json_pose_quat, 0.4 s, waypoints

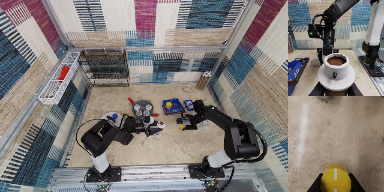R 266 -211 61, 5 48 -87, 99 10 11, 42. L 219 -40 174, 0 -100 5, -100 0 -1, 36. Camera -113 60 882, 63 -1 -78, -3 -100 -1
{"right": {"position": [0.266, -0.211, 0.061], "rotation": [0.144, -0.640, -0.726, -0.205], "gripper": 0.042}, "left": {"position": [0.219, -0.040, 0.174], "rotation": [0.512, 0.485, -0.487, 0.515], "gripper": 0.036}}

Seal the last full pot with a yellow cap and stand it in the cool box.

{"right": {"position": [0.228, -0.150, 0.201], "rotation": [0.142, -0.646, -0.720, -0.210], "gripper": 0.027}, "left": {"rotation": [0.512, 0.486, -0.488, 0.513], "gripper": 0.022}}
